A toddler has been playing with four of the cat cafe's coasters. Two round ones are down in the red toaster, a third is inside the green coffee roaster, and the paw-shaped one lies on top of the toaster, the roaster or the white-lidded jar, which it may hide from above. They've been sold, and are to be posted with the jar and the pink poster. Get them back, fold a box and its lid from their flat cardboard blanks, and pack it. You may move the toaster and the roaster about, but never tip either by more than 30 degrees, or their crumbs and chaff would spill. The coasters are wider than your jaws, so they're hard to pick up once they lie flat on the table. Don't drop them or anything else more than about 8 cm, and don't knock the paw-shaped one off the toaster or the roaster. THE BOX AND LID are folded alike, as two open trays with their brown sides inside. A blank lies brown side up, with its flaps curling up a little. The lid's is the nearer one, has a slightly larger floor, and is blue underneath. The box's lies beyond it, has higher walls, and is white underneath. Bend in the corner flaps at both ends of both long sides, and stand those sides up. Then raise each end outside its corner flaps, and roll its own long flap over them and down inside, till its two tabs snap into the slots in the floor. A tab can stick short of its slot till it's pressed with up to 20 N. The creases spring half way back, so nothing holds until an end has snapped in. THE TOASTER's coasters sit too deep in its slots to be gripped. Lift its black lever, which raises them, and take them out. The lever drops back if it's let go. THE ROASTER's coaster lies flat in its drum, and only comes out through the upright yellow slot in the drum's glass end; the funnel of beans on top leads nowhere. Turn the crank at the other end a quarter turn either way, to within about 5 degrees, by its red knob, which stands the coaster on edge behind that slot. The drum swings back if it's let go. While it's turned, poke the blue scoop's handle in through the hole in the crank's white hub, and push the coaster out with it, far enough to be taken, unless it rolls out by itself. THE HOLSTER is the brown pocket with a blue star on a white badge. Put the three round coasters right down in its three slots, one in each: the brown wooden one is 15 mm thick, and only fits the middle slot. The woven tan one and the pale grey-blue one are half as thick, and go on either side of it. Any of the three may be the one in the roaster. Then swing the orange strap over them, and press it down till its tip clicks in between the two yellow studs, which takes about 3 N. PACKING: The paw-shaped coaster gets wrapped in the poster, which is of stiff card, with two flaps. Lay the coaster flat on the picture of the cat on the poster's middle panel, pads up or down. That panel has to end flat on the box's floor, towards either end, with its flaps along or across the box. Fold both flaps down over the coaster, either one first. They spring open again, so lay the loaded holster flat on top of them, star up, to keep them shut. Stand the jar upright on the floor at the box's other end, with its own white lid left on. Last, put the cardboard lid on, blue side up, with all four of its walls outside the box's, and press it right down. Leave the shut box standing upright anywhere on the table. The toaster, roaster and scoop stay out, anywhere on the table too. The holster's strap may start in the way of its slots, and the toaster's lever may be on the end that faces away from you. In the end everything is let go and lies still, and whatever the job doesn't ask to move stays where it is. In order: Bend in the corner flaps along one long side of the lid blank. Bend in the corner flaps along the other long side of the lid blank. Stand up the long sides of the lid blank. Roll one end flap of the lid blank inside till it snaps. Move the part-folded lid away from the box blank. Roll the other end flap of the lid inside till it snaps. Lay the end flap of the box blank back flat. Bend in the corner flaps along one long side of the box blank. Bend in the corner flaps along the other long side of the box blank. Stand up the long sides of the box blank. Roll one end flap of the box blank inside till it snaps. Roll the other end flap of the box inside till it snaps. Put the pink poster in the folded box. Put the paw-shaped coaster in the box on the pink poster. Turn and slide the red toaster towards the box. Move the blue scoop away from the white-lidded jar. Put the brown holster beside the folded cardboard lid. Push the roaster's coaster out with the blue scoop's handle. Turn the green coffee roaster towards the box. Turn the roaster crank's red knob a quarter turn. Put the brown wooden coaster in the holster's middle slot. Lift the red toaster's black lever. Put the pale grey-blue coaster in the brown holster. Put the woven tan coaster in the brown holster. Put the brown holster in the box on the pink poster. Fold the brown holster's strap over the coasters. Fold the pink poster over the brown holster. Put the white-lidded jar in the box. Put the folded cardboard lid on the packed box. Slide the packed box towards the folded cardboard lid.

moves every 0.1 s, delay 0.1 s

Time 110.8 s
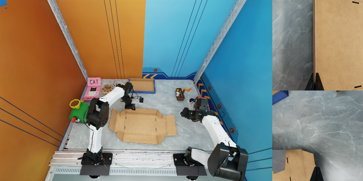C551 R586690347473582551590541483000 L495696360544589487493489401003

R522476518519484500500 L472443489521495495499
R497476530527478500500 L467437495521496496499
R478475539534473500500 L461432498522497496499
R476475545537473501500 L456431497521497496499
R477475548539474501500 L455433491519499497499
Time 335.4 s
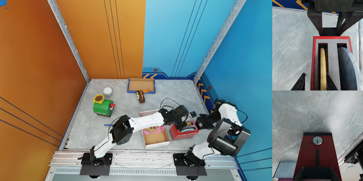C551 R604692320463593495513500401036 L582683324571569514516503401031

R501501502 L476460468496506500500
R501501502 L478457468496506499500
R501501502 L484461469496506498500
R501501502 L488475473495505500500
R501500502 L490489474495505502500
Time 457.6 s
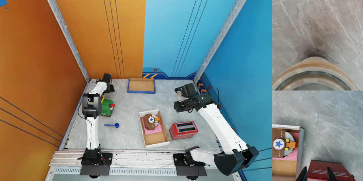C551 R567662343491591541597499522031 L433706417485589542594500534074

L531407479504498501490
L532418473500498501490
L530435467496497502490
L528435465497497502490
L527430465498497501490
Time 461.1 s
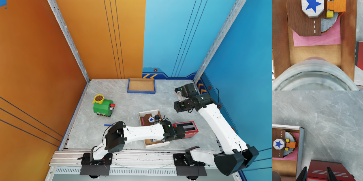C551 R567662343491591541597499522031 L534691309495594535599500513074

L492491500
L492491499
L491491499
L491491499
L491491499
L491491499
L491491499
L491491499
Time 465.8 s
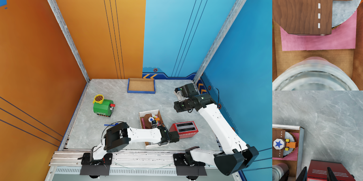C551 R567662343491591541597499522031 L533708309498593535599496515074

L500517500500500503490
L500517500500500503490
L499517499500500503490
L499515499
L500508500
L500505499
L500505499
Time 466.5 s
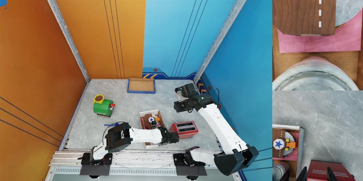C551 R567662343491591541597499522031 L532711309496593536599498516074

L500505499
L500505499
L500505499
L500505499
L500505499
L500505498
L500505498
L500504498
L500504498
L500504497
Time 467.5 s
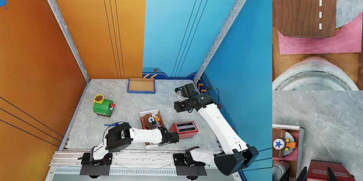C551 R567662343491591541597499522031 L532711310495593537599499516074

L500505497
L500506498
L500507498
L500508497
L501507497498500500517
L501505497498500500517
L502501497498501499515
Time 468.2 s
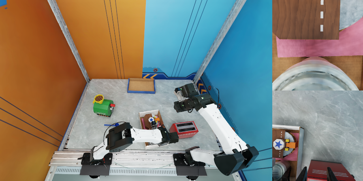C551 R567662343491591541597499522031 L532714310494593537599499516082

L502499497
L501499497
L501499497
L497476496499501501500
L494453497
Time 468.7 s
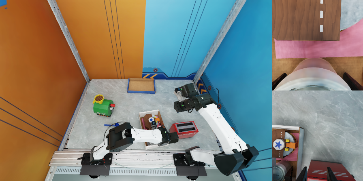C551 R567662343491591541597499522031 L532714310495593537599499516089

L494438498499501502500
L496428500
L495423507499504497500
L492421515498506496500
L493425537500508492485
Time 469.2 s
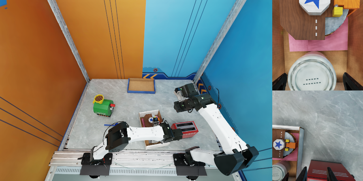C551 R567662343491591541597499522031 L533698311494593536599501515089

L496429557502509488485
L489446571504509489480
L486459574505511490488
R480514500500505499500 L486474575507512491482
R460527501499511499500 L489484577510513490488
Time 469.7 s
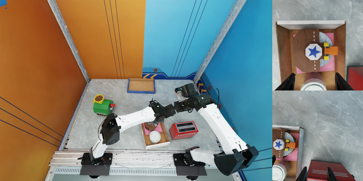C551 R566662343491591541598500522031 L529683336502593537599493513061

R443535495499511499500 L486494577511513491482
R441533494501513500500 L486499579512513492488
R443526490505513501500 L484495580515512492486
R444522488507513502500 L484493582517512493492
R444521485508512503500 L481495581518511495500
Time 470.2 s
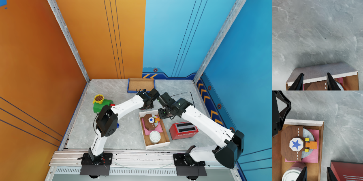C551 R542676336494593536598498521031 L518689367508590544599488506035

R445522483509512503500 L479495581519511496500
R446523480509511504500 L476493582521510498500
R446524477510511505500 L473489583522510499500
R452526472508507504500 L470484583524509501500
R457528467507503504500 L467482583525508502500
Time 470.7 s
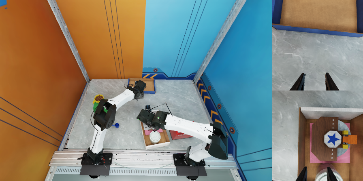C551 R518687325494591541598498518031 L503694396511581557599487499033

R474518480505503503500 L463482581525507504500
R488508495505504502500 L460481580525506506500
R497499506505505502500 L462486572524505506500
R501497509505505501500 L463491564522504507500
R502498508504503500500 L478489543516504504500
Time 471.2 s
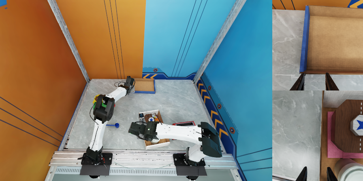C551 R508693316492590543598500518031 L484702422505571570600496496033

R502498507504503500500 L491486526511504502500
R502499507504502500500 L503475518510504500500
R502499507504502500500 L507469516511503499500
R502499507504502499500 L508469515510503498500
R503499506504502499500 L508470515510503498500
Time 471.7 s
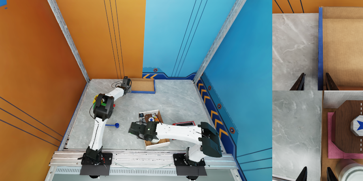C551 R508693316491590543599501517031 L477707427503570572600501496033

R503499506503502499500 L507470515510503498500
R503499506503502499500 L507470514510503498500
R503499506503502499500 L507470514510503498500
R503499506503502499500 L508471514510503498500
R503499506503502499500 L508471514509503498500
R503499506503502499500 L507471513509503498500
R503499505503502499500 L507471513509503498500
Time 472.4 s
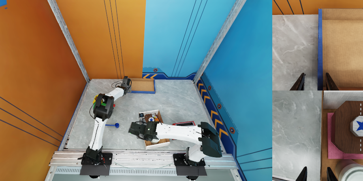C551 R508693317492590544599501517031 L477707427503569572600501496033

R502499504 L507471513509503498500
R501500502 L507471513509503498500
L507471513509503498500
L507473512509502498500
L506476510507502498500
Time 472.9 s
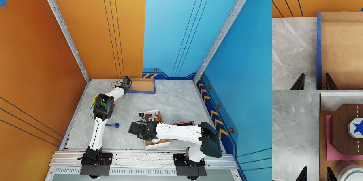C551 R508692318493589546599500515031 L478705429504567574600500495033

L504482506505501499500
L502486503503501499500
L502488502
L502489502
L502489502
L502489502
L501488502
L501489502
L501489502
L501489502
L501489502
L501490502
L501490501
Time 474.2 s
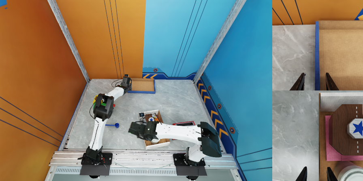C551 R509692318493589546599500515031 L479702430505565576600500494033

L501491501
L501491501
L501491501
L501491501
L501491501
L501492501
L500492501
L500493500
L500493500
L500493500
L500493500
L502502506
L503510511
L503512511
L503525511
L501541508496500501500
